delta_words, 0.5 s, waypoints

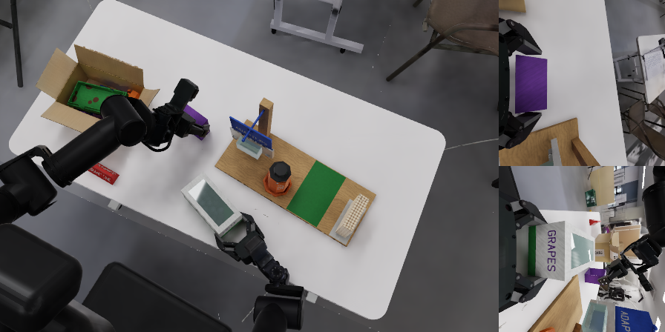R -60 1327 255, -65 27 71, 74 -1 68, 81. L -158 1275 556, 35 82 45, 79 -1 -61, 96. Camera 1340, 0 95 31, 100 0 0

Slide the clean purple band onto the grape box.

R right 0 tipaway 0 close 39 L right 1 cw 1 close 10
